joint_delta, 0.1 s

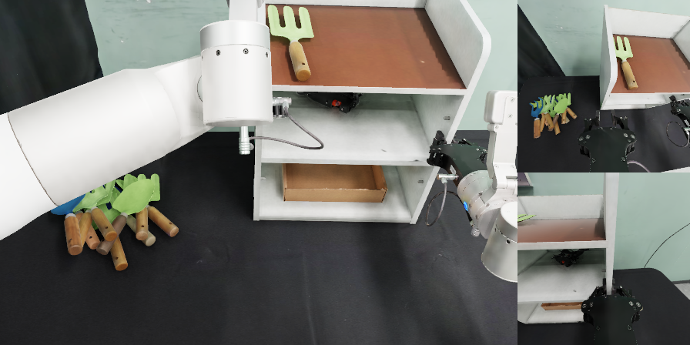R joints 11 13 -27 -111 24 33 -38, 553 -149 216, 98 -5 -21, -5 -100 0, 11. L joints -99 57 88 -118 -139 23 68, 502 172 313, 70 -10 -70, -5 -99 9, 29. Camera 0 197 719, 69 -5 -72, -4 -100 3

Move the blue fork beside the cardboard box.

R500500500500500500500489 L504540522499505514483499
